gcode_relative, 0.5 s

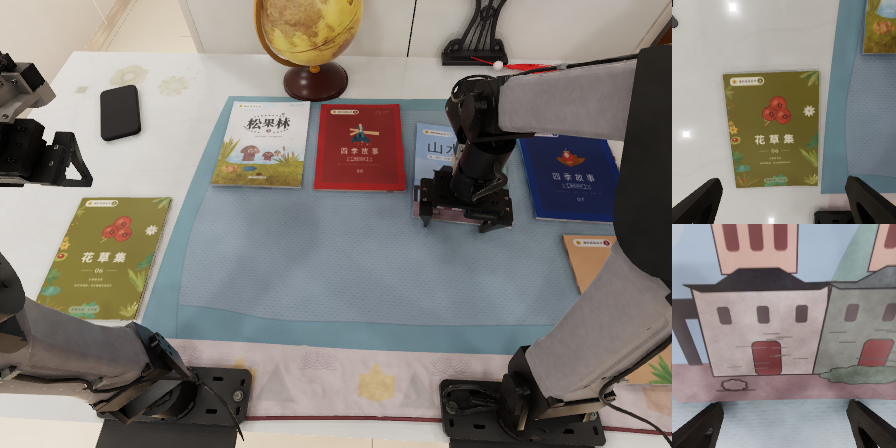R 285 -178 12, -4 0 -100, -11 -99 1, 92. L 233 397 176, 24 -1 -97, 0 -100 1, 92. Camera -45 -5 545, 51 5 -86, 5 -100 -2

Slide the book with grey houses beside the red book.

T1 G91 G1 X27.6 Y-5.0 Z-0.3 A0.1 B-0.4 C2.0 S92.0
T2 G91 G1 X0.0 Y0.0 Z0.0 A0.0 B0.0 C0.0 S92.0
